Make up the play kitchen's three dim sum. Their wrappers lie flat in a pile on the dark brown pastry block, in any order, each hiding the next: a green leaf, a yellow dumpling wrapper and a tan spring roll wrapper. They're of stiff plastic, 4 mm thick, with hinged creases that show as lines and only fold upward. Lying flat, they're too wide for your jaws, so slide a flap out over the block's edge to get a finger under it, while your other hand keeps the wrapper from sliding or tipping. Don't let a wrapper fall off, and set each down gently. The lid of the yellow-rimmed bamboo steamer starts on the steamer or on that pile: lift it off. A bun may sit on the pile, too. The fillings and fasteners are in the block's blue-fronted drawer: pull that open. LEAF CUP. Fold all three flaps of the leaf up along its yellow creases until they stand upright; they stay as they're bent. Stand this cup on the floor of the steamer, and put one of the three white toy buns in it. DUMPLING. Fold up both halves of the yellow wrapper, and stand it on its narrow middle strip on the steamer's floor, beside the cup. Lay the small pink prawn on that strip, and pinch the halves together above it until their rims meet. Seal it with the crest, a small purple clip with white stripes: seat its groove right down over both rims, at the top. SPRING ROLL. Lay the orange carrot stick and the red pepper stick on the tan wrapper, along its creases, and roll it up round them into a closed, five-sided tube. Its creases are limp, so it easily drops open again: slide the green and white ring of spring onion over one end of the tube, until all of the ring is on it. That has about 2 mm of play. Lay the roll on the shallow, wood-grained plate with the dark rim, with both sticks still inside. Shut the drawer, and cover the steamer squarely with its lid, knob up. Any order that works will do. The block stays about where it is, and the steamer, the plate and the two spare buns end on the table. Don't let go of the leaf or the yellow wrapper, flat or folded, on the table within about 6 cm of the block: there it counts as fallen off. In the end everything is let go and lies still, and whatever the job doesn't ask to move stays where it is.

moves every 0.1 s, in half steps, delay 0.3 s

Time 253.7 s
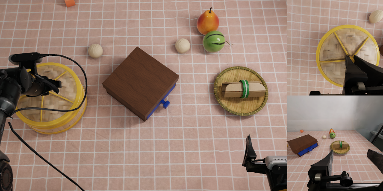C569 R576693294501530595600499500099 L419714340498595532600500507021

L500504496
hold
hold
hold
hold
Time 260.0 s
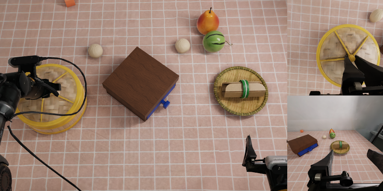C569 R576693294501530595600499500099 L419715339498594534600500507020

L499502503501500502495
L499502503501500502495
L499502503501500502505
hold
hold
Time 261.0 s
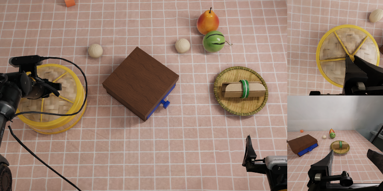C569 R576693294501530595600499500099 L419715339498594534600500507015

L499486487509500500500
L500486489509500500500
L500486489
L500486489
L500486489
L500486489
L500488489
L499488492
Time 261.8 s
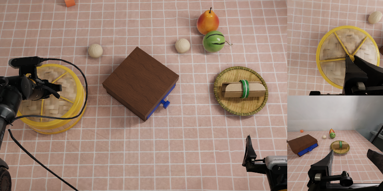C569 R576693294501530595600499500099 L419715339497593538600500507016

L498488496
L500490500
L501492502
L501494506
L500494504
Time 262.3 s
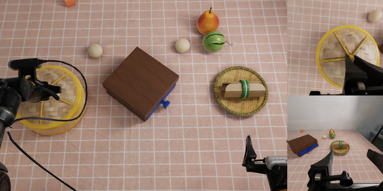C569 R576693294501530595600499500099 L419714337497593536600500507016

L500494504
L500494504
L500496504
L500496504
L500496504
L500498504
L500498504
L500498504
L500498504
L500498504
L500498504
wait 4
L500506500
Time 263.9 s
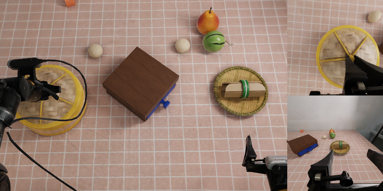C569 R576693294501530595600499500099 L419713337497593537600500507016

L500510500
L500514500
L499518498
L500520496
L500518496
L501518493495500498530
L501516493495500498530
L501516493495500498518
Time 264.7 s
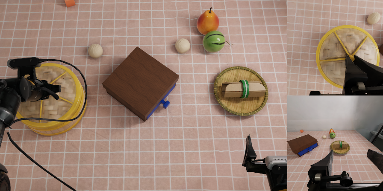C569 R576693294501530595600499500099 L419713338497592539600500507016

L504516494
L504516494
L502512495
L502510495
L500506496
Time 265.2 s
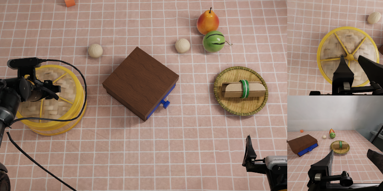C569 R576693294501530595600499500099 L419714338497592538600500507044

L500504496
hold
hold
L499498507
L498496516
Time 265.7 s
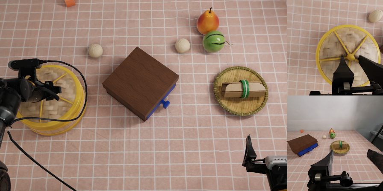C569 R576693294501530595600499500099 L419715338498593537600500507044

L498496516
L499496512498500501495
L500496504498500501495
L499496503498500501490
L501496502498502501490
L501496502498502501490
L501498502500502500490
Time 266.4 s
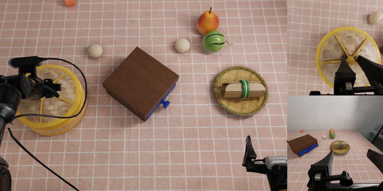C569 R576693294501530595600499500099 L419715340498593537600500507038

L501498502501500502490
L500498500501500502490
L500500500500500500490
L502500499500500500491
L502500499500500500492
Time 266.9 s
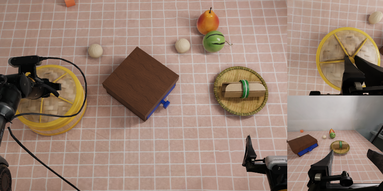C569 R576693294501530595600499500099 L419715340498593537600500507019

L500500500500500500495
L502500499500500500495
L502490499500500500505
L500480500
L502480495
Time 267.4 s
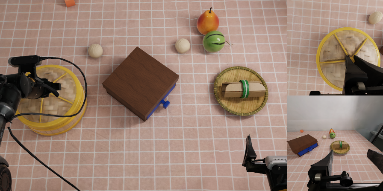C569 R576693294501530595600499500099 L419715340498593537600500507015

L503482488
L503484488
L502486490
L501488493
L501490493
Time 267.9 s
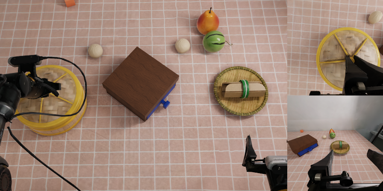C569 R576693294501530595600499500099 L419714339498593536600500507015

L501490493
L501490493
L500492496
L498494501
L498496501
hold
